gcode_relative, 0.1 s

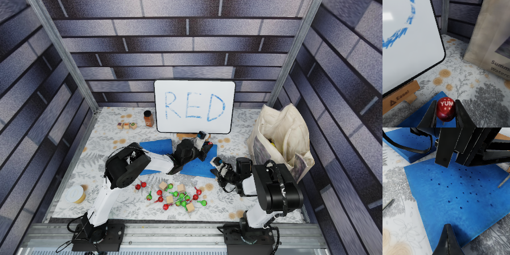R 272 -179 31, 52 69 -51, 81 -59 2, 0. L 392 -165 91, 62 -75 -25, -76 -65 7, 24. Camera -142 -76 873, 64 0 -77, 0 -100 0

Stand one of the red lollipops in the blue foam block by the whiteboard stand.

T2 G91 G1 X0.1 Y-0.2 Z-1.5 A-0.3 B0.0 C0.2 S0.0
